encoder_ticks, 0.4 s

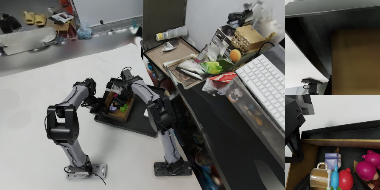R joints 28 125 101 -49 -35 -37, 378 84 89, -7 62 -78, 93 -25 -28, 64. L joints -3 109 78 -67 29 -68, 309 139 75, -15 -46 -87, 93 -37 3, 3. Camera -85 -50 945, 51 -3 -86, -3 -100 2
2370,3467,3201,1486,1650,1630,64,2016,3283,2935,1283,2374,1269,3

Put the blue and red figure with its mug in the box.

2384,3483,3167,1552,1640,1659,23,2016,3283,2935,1283,2374,1269,0
